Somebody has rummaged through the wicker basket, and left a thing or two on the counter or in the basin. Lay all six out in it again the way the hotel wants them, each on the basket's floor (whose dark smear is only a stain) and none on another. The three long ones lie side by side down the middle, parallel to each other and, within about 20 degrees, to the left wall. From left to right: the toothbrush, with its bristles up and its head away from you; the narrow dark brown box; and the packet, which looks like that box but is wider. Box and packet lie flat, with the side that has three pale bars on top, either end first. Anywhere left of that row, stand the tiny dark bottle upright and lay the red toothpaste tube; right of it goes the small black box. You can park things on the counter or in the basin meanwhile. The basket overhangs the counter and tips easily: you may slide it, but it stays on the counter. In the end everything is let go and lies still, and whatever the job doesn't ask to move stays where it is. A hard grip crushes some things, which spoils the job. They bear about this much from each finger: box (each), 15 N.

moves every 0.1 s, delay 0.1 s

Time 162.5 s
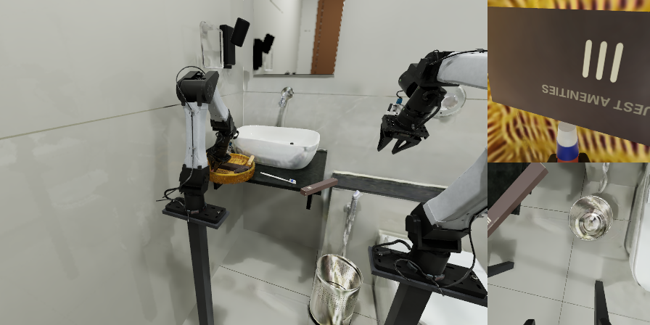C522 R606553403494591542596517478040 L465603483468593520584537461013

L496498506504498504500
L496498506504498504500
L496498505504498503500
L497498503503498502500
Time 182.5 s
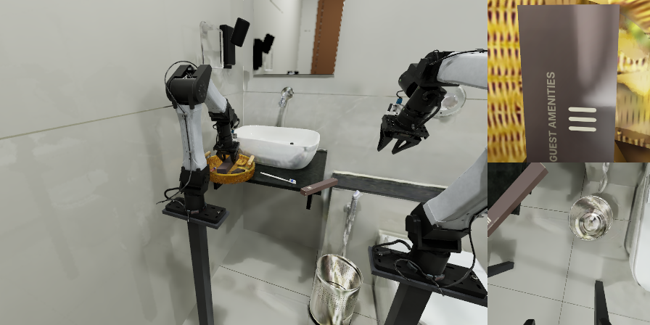C522 R606553403494591542596516478040 L484593479510597523596497471040

L509511512502509499500
L509510512503508498500
L509510511503508498500
L508507511503506498500
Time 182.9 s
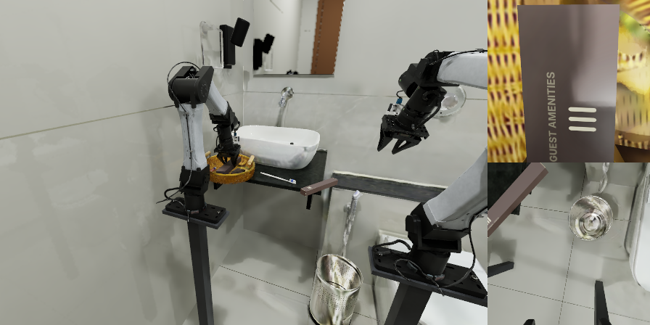C522 R606553403494591542596516478040 L485596479511597521593497464040

L507505511503504498500
L506504512503503498500
L506503511503502498500
L505503511503502499500
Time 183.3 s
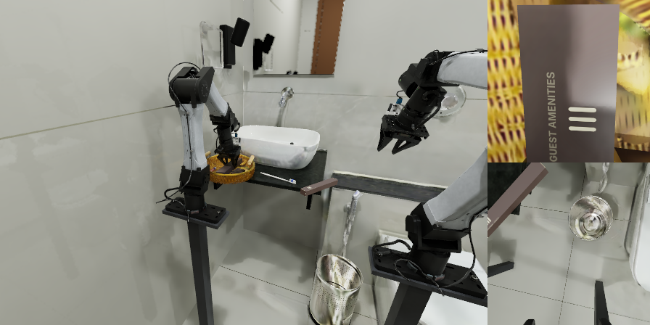C522 R606553403494591542596516478040 L486597479512597520592497460040

L505502511503501499500
L504501509503501499500
L504499508
L503498506
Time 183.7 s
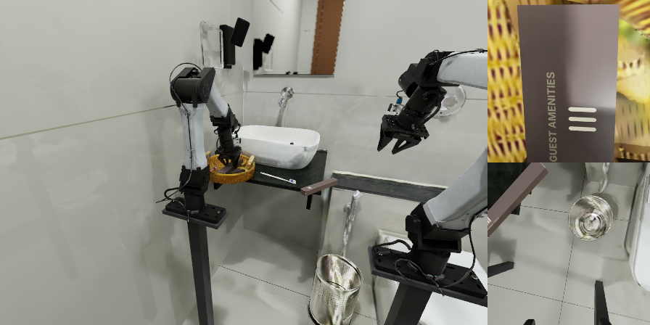C522 R606553403494591542596516478040 L487599480513597521591497460040

L502498503
L501498502
L501498501
L500498501
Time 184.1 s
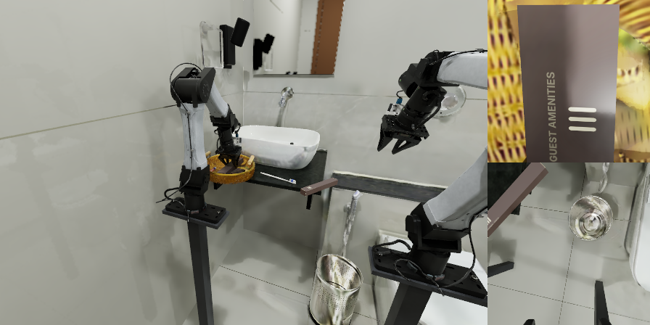C522 R606553403494591542596516478040 L487599481514596523591497459040

L500498501
L500498501
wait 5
L501504498500504500500
L503507497500507501500
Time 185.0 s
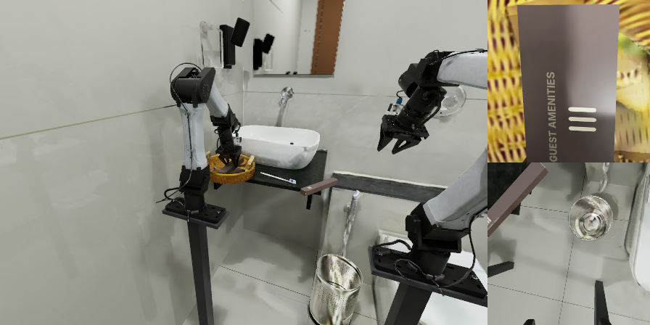C522 R606553403494591542596516478040 L487598482514596523591497459040

L503507497500507501500
L503510497499507501500
L504512496499507501500
L504512495499507501500
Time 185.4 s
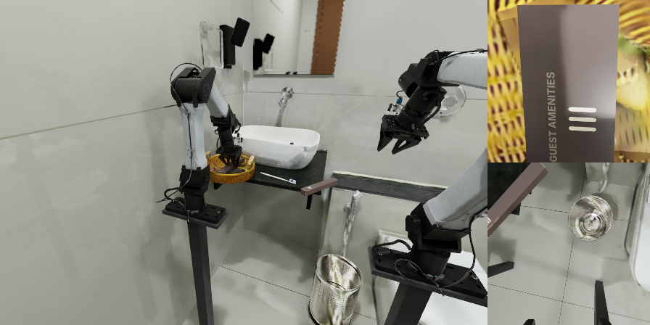C522 R606553403494591542596516478040 L488599482514596523589498454040

L504513495499505501500
L503514494499504500500
L502515494
L501513493
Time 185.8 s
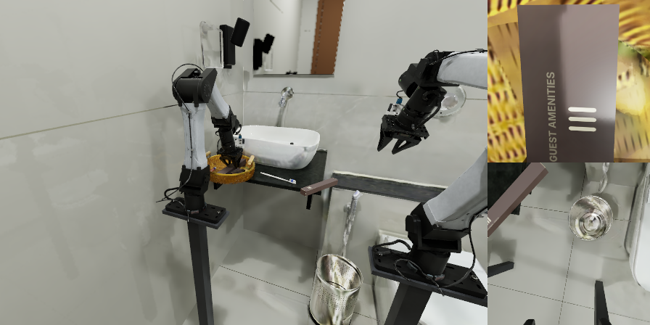C522 R606553403494591542596516478040 L489601482515596522587498450040

L501510494
L501508494
L501508493
L500509493
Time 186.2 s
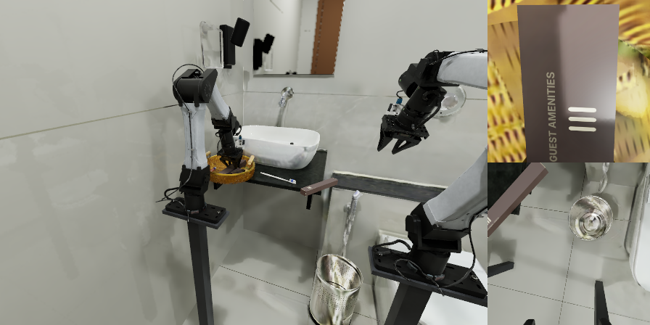C522 R606553403494591542596516478040 L489602482515596522586498450040

L500507494
L500504497
hold
hold
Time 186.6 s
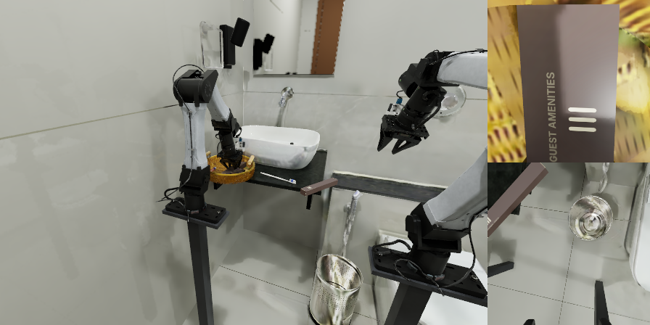C522 R606553403494591542596516478040 L489603481515597521586497449040

L500501499500500500514
L500501499500500500511
L500501499500500500505
hold
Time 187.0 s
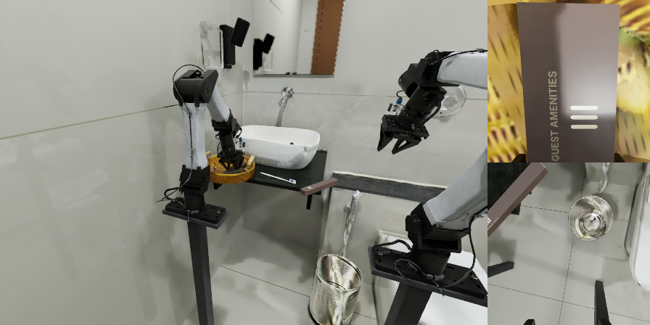C522 R606553403494591542596516478040 L489604480515597521586497449052

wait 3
L499486500
L499472500
L500454500
L501438503502501500500
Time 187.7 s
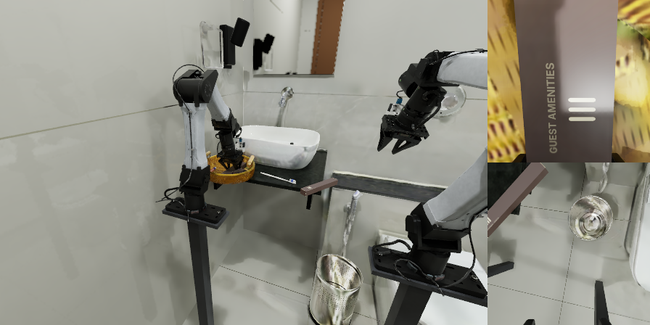C522 R606553403494591542596516478040 L489602480515597519586497449051

L507442502502508500500
L512456495500514501500
L517474487497520503495
L519482484497524503495
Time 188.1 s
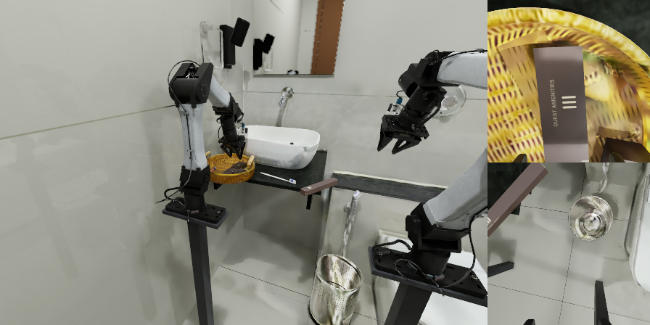C522 R606553403494591542596516478040 L492587482517596522582499442050

L522484487498526503495
L523485491499527502495
L524486492499528502495
L523487492499528502495
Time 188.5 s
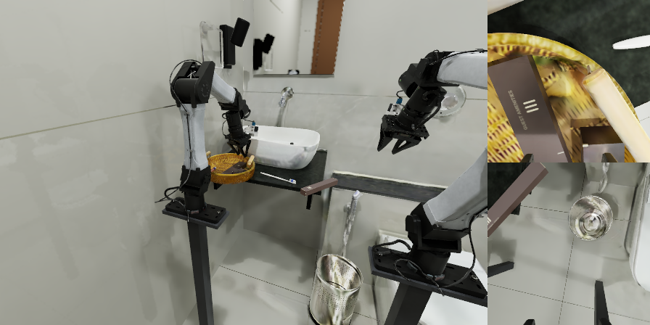C522 R606553403494591542596516478040 L500583478519597515564499423042

L523488492500528502495
L523490491500528502495
L524492491499528502495
L524493492499528502495
